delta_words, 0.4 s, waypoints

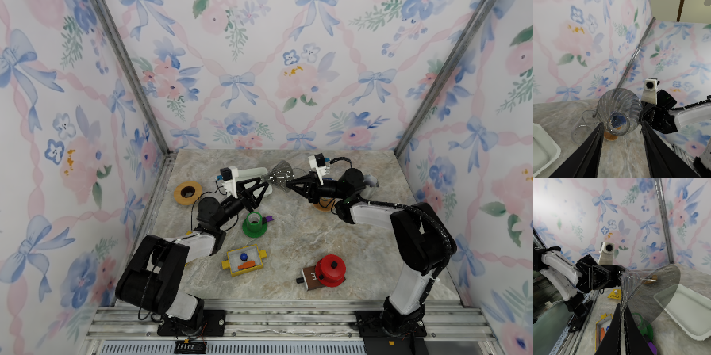R 81 622 473, -99 -10 5, 2 35 93, 4. L -14 614 471, 76 -21 61, 46 -48 -74, 49. Camera 879, 1 78 63, 100 -1 0

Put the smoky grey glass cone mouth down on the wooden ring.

R right 1 up 2 near 1 tipaway 1 close 4 L right 4 down 3 away 7 tipnear 1 ccw 1 tipleft 1 open 1
